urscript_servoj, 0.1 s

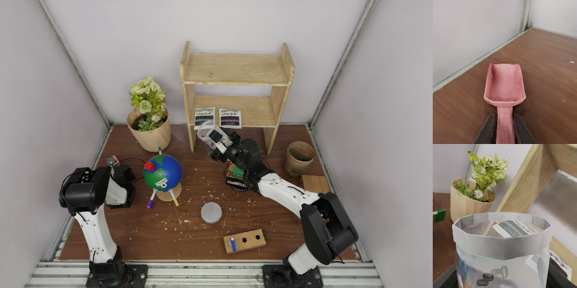R joints 30 89 56 30 -9 -28, 420 -34 266, 78 62 -11, 60 -66 45, 77. L joints 4 117 35 58 -31 -13, 426 425 23, 74 57 -36, 61 -79 0, 22. Camera -125 -42 883, 64 0 -77, 0 -100 0
servoj([0.5243, 1.5610, 0.9724, 0.5217, -0.1567, -0.4844]) # right
rq_move(45) # right
servoj([0.0705, 2.0414, 0.6119, 1.0044, -0.5426, -0.2313]) # left
rq_move(196) # left

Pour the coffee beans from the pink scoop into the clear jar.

rq_move(82) # right
servoj([0.0705, 2.0417, 0.6121, 1.0045, -0.5429, -0.2340]) # left
rq_move(213) # left
